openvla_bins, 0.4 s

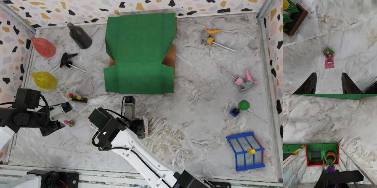R -17 123 755, 28 2 96, 96 -4 -28, 16. L -337 116 819, 29 19 94, 50 81 -32, 41. Camera 844, -17 -27 -95

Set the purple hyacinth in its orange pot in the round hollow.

129 129 132 128 128 128 0 128 128 128 128 128 128 115
